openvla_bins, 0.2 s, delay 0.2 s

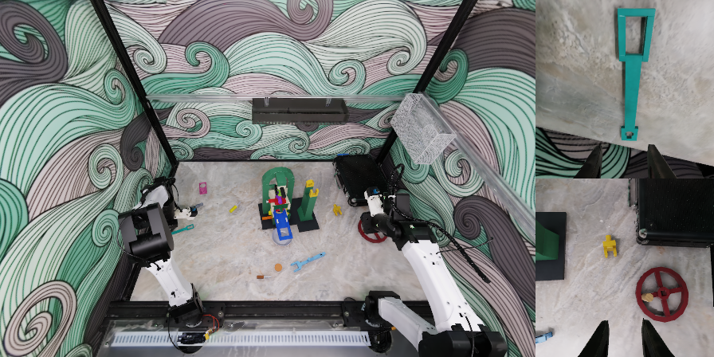R 361 143 797, -1 2 100, 99 -14 1, 30. L -416 204 919, -25 68 69, 39 72 -57, 39. Camera 887, 0 -64 -76

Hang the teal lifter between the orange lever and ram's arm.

131 130 124 123 127 131 84 128 128 128 128 128 128 109
